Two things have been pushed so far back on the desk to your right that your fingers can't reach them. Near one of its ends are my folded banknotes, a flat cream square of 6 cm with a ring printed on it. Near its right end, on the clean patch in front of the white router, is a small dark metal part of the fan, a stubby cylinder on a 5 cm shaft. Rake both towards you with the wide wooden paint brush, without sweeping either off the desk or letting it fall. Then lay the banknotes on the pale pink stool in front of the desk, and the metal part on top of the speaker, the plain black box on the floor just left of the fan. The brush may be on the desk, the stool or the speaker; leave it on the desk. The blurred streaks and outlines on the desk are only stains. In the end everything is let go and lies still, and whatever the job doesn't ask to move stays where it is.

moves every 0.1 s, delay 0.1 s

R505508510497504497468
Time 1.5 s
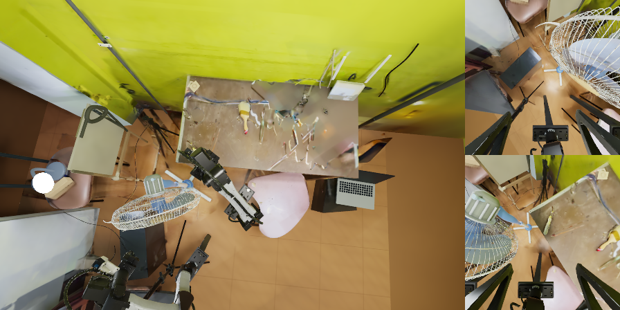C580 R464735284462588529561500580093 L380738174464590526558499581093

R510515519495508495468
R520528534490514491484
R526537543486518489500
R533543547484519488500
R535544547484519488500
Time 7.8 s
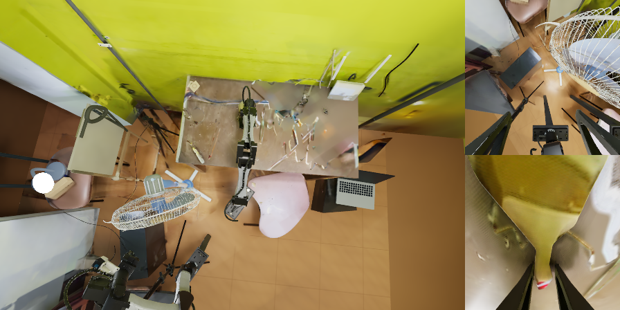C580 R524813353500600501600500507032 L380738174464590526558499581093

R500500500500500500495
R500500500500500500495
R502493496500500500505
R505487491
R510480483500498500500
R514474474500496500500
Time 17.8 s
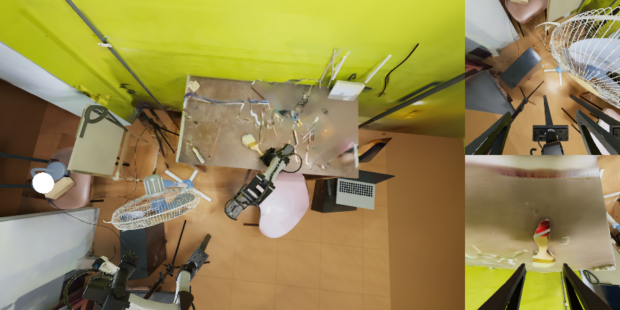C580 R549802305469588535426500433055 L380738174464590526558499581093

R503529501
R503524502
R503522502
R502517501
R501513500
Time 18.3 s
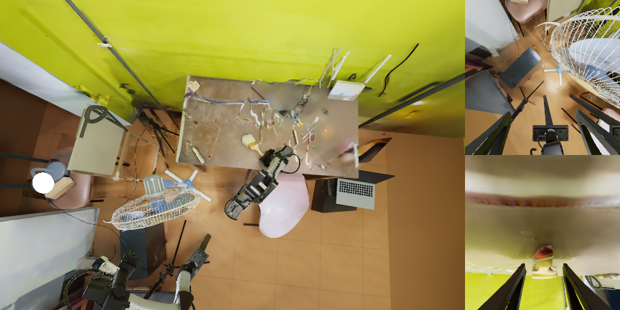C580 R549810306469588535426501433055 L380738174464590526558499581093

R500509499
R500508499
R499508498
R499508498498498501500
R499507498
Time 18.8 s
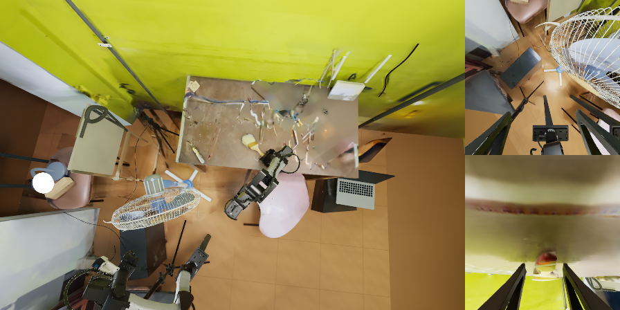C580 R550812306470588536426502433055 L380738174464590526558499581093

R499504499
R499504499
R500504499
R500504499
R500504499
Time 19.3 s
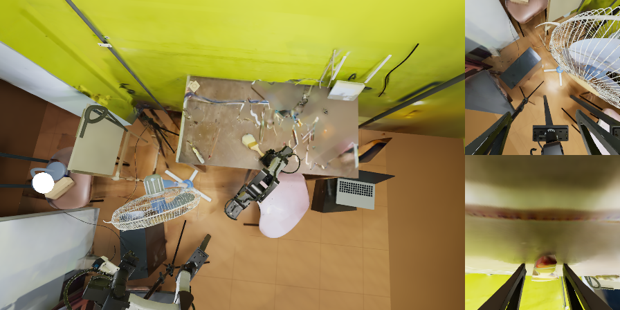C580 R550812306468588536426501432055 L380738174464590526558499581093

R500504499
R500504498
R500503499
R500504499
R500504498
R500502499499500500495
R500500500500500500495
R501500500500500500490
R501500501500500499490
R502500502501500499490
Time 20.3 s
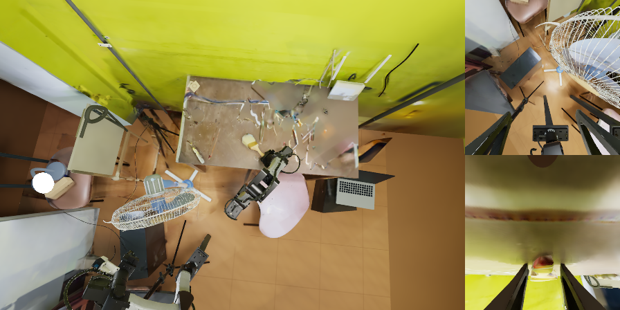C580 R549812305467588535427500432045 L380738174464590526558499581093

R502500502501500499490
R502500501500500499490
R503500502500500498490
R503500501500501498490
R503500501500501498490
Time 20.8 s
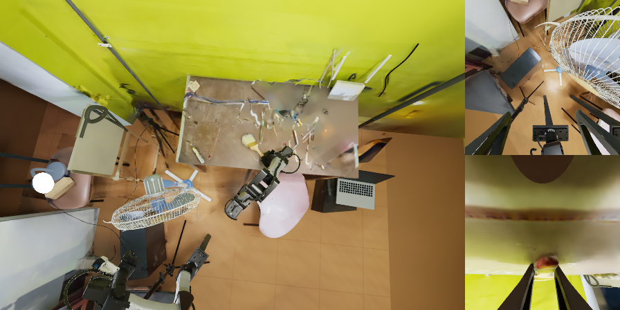C580 R549812306467587535427500432030 L380738174464590526558499581093

R503500501500501498495
R502500501500500499495
R502500501500500499495
R502500500500501499505
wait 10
R501488500
R501476499
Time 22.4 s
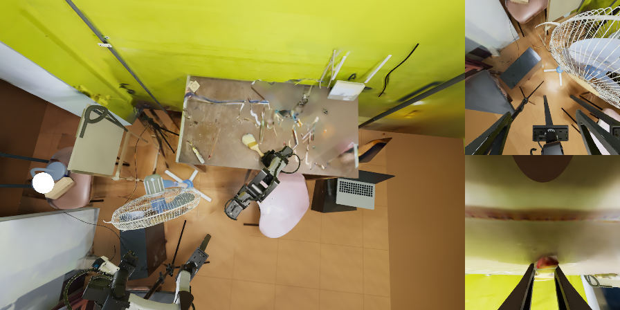C580 R549812306467588535427500432030 L380738174464590526558499581093

R503461501501499497500
R504447504504498498500
R509441512509495495500
R512443516513492492500
R518451520516488487500
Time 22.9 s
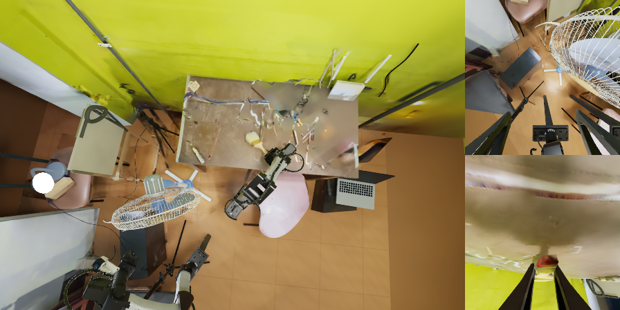C580 R556801308478590537428510432029 L380738174464590526558499581093

R523455524518486483500
R529455530520484479500
R534452536522483476500
R538449540523482473500
R539448541523482471500
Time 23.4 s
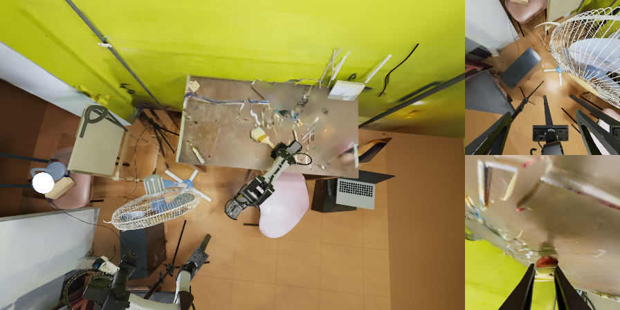C580 R567791316494587548443537426029 L380738174464590526558499581093

R539449542521482469500
R540451543520482468500
R541452544518482467500
R541454544517482466500
R541454542516483465500
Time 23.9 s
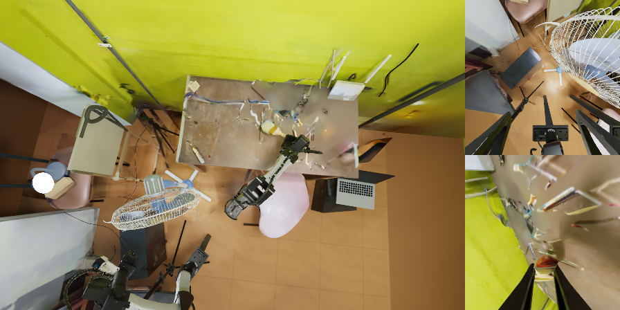C580 R584779328516575564475566429029 L380738174464590526558499581093

R542452541515484464500
R543451541514485463500
R543450540514485461500
R542450538513486460500
R542450536512487459500
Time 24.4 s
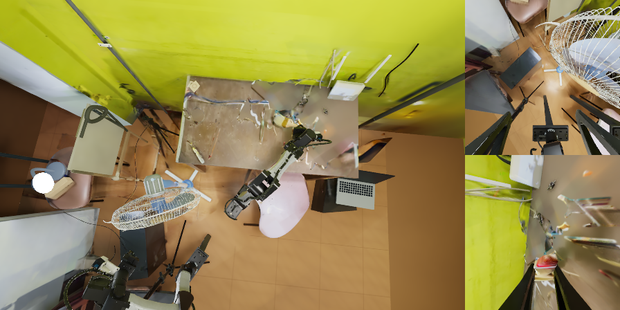C580 R600771341533558574513575435029 L380738174464590526558499581093

R542450534511489458500
R541449532510490457500
R540450528509492457500
R539451526508493456500
R538453523507495456500
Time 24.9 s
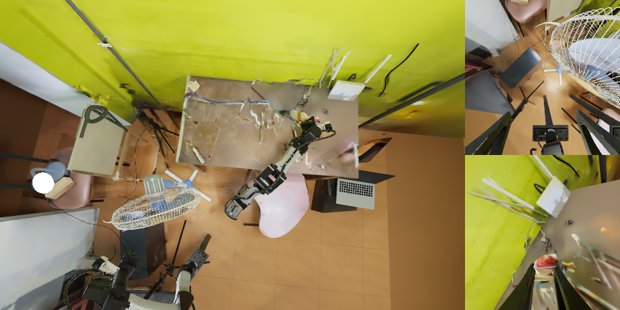C580 R617764350549537579549564441029 L380738174464590526558499581093

R536454522506496455500
R534458520505497455500
R531459518505498455500
R528464516504500455500
R525467515503501454500
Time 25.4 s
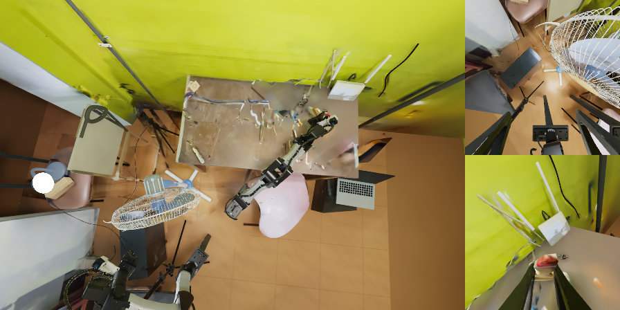C580 R632761357560512579571536440029 L380738174464590526558499581093

R518476517503502455500
R512483519502503455500
R508493521502503460500
R506498522502502465500
R502498522503500473500
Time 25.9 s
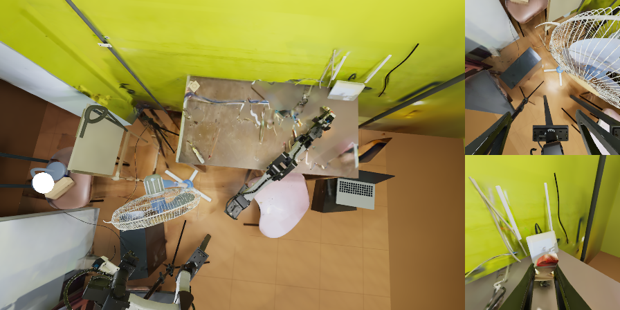C580 R644768362566487574575503434029 L380738174464590526558499581093

R498497522503498479500
R495491520503496485500
R493487517503495488500
R490483514502494491500
R489482512501494493500
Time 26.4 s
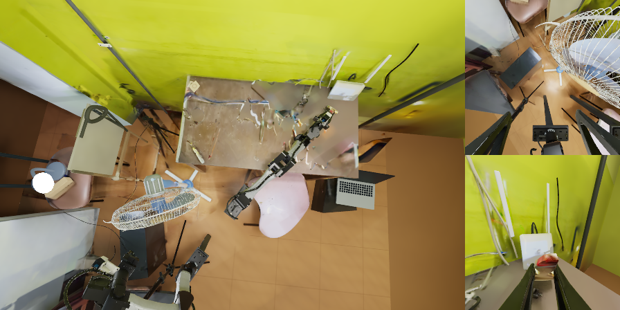C580 R648775366566476571572492431029 L380738174464590526558499581093

R488483511501494494500
R488483511501494494500
R488483511501494494500
R488483511501494494500
R489486510501494495500
R491492508500495496500
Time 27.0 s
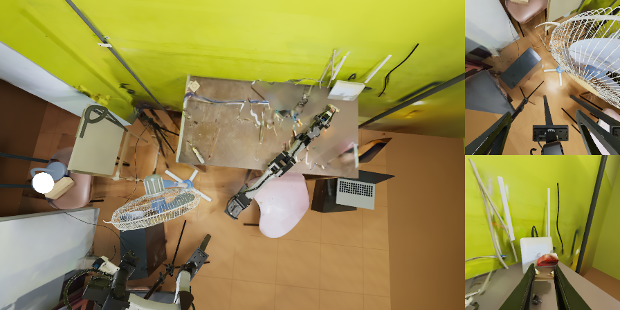C580 R647772367564473571572490431029 L380738174464590526558499581093

R494498505500496498500
R498501502
hold
hold
R501499498
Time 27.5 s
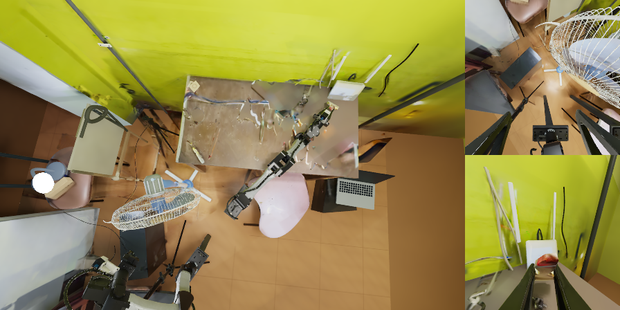C580 R645771369560472574575488435029 L380738174464590526558499581093

R501498498
R501498498
R501498498
R501499498
R501499499
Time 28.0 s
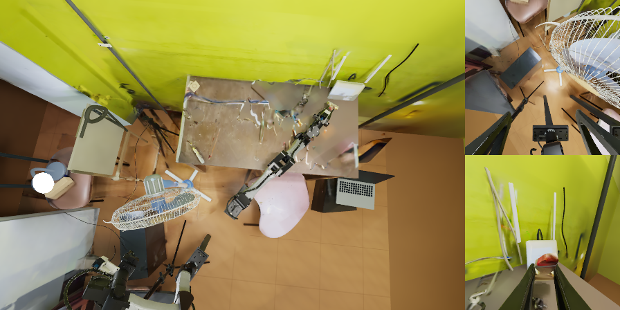C580 R645771369560471574575488435029 L380738174464590526558499581093

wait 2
R501502499
R500504499
R500509500
R499515500499500501500
R498520500497500502500
R498526500496500503500
R497527500494500504500
R497519500495499504500
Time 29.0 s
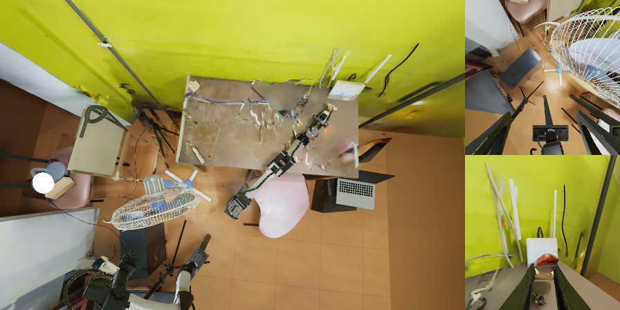C580 R645774369561473575575488435029 L380738174464590526558499581093

R497511500496499503500
R497501500497499502500
R498499500497500502500
R499498500496500503500
R498497500496500503500
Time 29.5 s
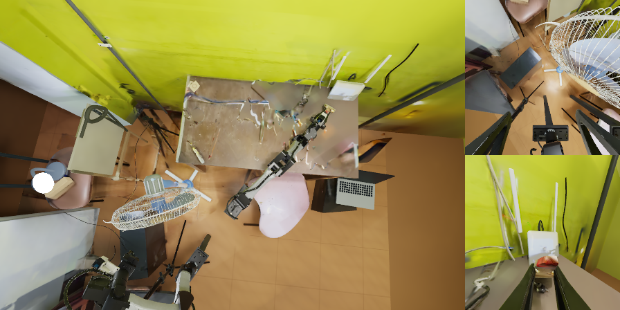C580 R644779368561475575575488435029 L380738174464590526558499581093

R497496499495500504500
R495495496495500504500
R493492495494500505505
R490490492494500505500
R488487490494500505500
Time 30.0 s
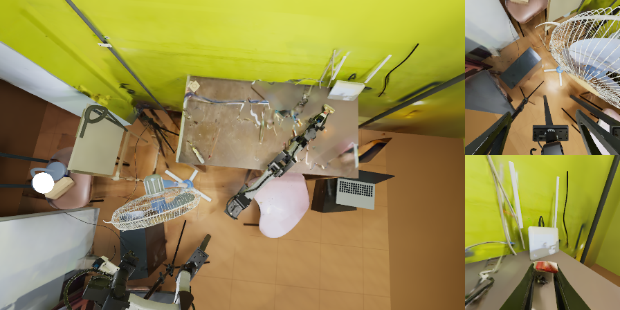C580 R642781366562482576575488436028 L380738174464590526558499581093

R486486488494500505500
R485487487494500505500
R484487486494500505500
R483488484494500504500
R481489483494499504500
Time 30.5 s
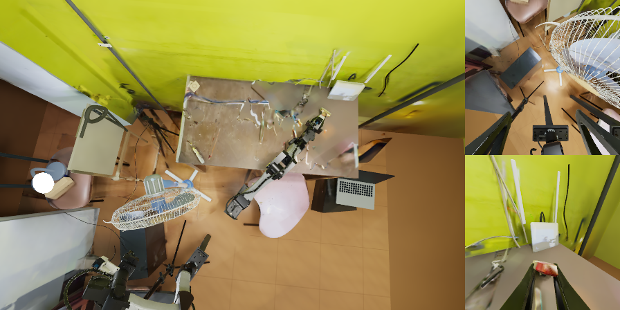C580 R636779360563491577576488436028 L380738174464590526558499581093

R480490481494499504500
R478491480495499504500
R477492478495499503500
R477493477496499502500
R476493476497499502500
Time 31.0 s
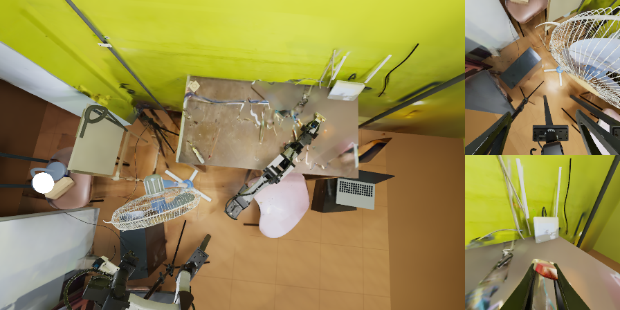C580 R627778352563500578577488437028 L380738174464590526558499581093

R475493474497499501500
R475493473497499501500
R474493472497499501500
R473493472497499501500
R472493471497499501500
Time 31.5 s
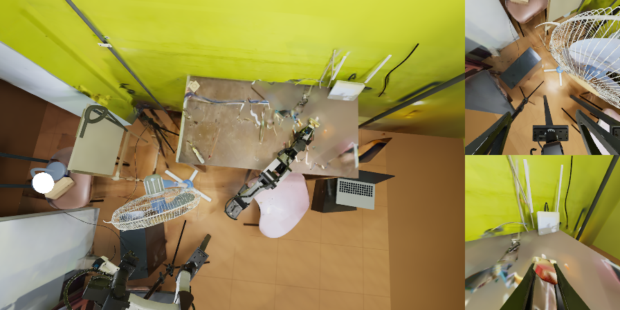C580 R616778342562506578578488439028 L380738174464590526558499581093

R472493470497499501500
R471493469497499501500
R471493467497499501500
R470493466497499501500
R469494466497499501500
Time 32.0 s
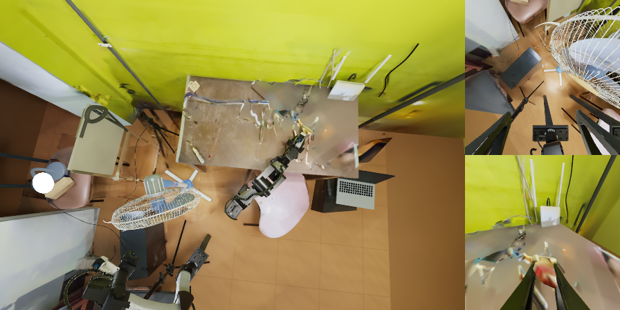C580 R604778330561512578579488440027 L380738174464590526558499581093

R467494465497499501500
R466495465496499501500
R467496465496499501500
R469497466496499502500
R473500470496499502500
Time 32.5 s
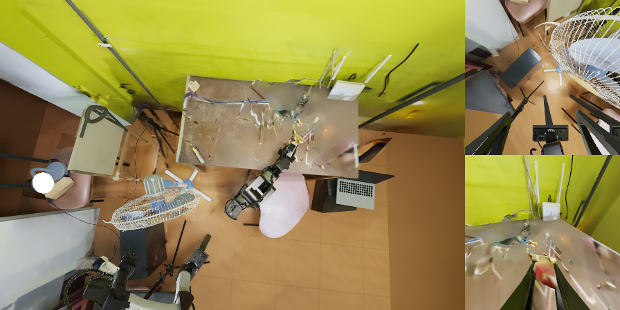C580 R590776316560516578580487441027 L380738174464590526558499581093

R475503473496499502500
R482505481496499502500
R487506486496499502500
R494498493497499502500
R497491496497500502500
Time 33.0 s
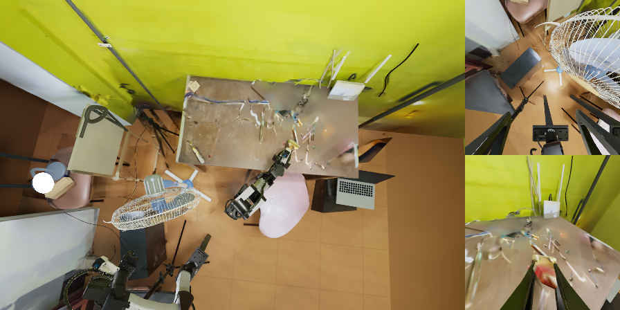C580 R583775308560518578580486442027 L380738174464590526558499581093

R498477500498499502500
R499464504
R495456513500495500500
R487457520500492501500
R486479517498493503500
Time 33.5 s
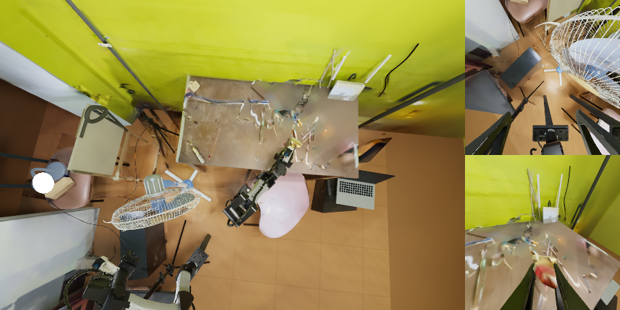C580 R582762309559515579581486443027 L380738174464590526558499581093

R488495511497495504500
R494505503496498503500
R496502501498498502500
R497498502
R497496502
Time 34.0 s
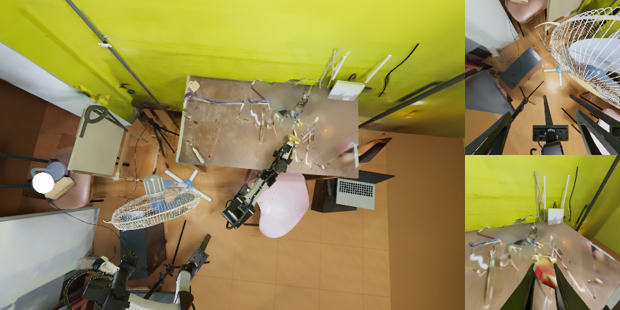C580 R580760312555519581583487447027 L380738174464590526558499581093

R498495502
R498494501
R499493501
R499494501
R500496501
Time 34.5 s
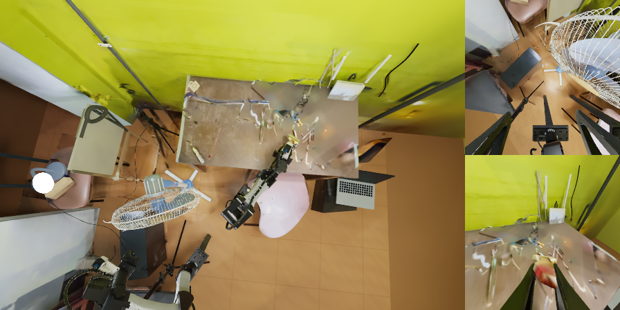C580 R579759313554519582584487448027 L380738174464590526558499581093

hold
hold
R487491516501494500500
R473483533502487499500
R459482548502481500500
R453488554502478501500
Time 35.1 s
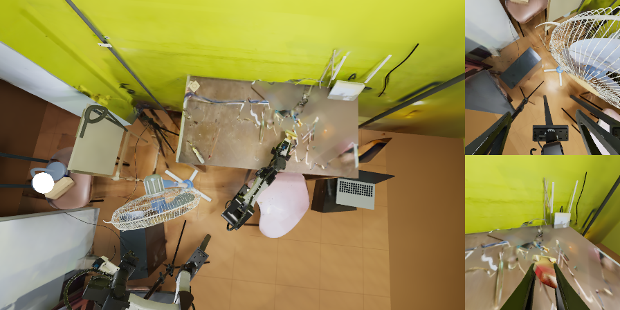C580 R574754319547516587588486455027 L380738174464590526558499581093

R451502554499478503500
R450509554497478504500
R449509552497479504500
R448507552498479504500
R446509550498480504500
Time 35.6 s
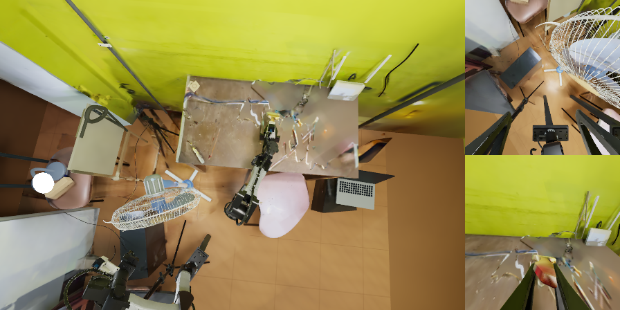C580 R552750342517514598598487485027 L380738174464590526558499581093

R445513549497480504500
R444514547497480504500
R443513546497481504500
R442514544497481505500
R440515543497481505500
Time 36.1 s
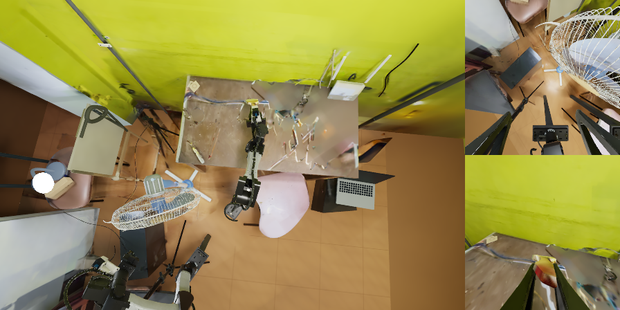C580 R528750363488515598598489514027 L380738174464590526558499581093

R439517541497482504500
R438518539497482504500
R436518537498483504500
R436518536499483504500
R436518535500483503500
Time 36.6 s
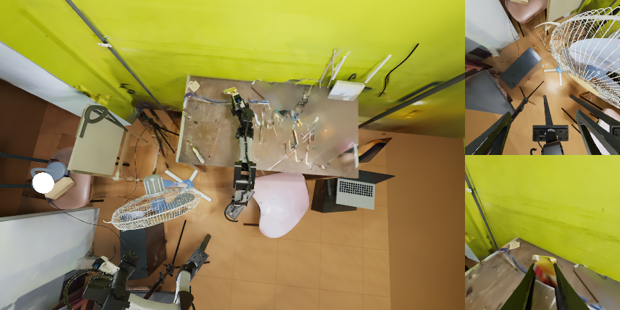C580 R501751380462512592592492539027 L380738174464590526558499581093

R436517534501484503500
R436515534502484503500
R435515533503484503500
R436518532505485503500
R437524531506486503500
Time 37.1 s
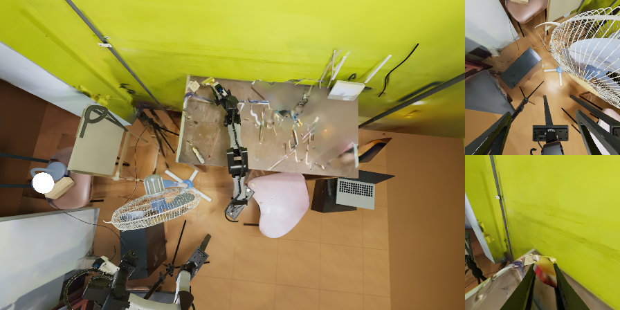C580 R472751395441504581580490559027 L380738174464590526558499581093

R446533528506488503500
R455538526507490503500
R471545522507493504500
R482547520508496505500
R492547515507498505500
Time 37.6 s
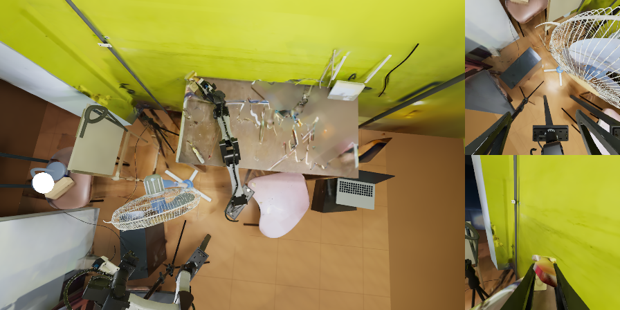C580 R451760406429492570570484569027 L380738174464590526558499581093

R497545512506499505500
R500536508504499505500
R501528506504499505500
R502519503502500503500
R503515502
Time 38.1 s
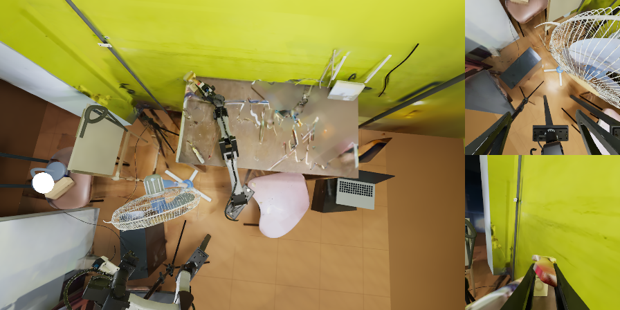C580 R449771409428483567569481570027 L380738174464590526558499581093

R503515502
R503515502
R503516502
R503517502497501501500
R503517502497501501500
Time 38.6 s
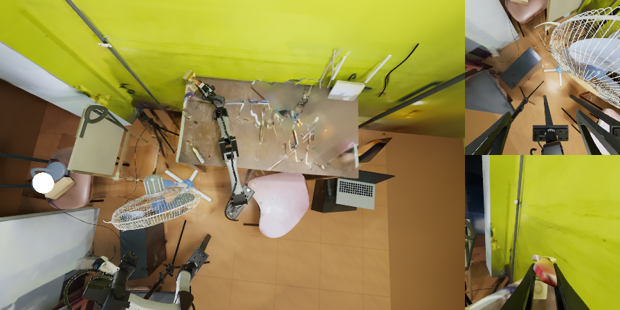C580 R449770409428481566569480570027 L380738174464590526558499581093

R503517502497501501500
R503513502
R503507502
R503501502
R503499502
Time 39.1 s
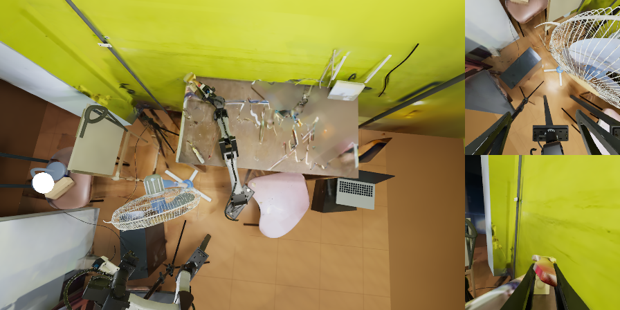C580 R449775409428482567569483570027 L380738174464590526558499581093

R502499502
R502499501
hold
hold
hold
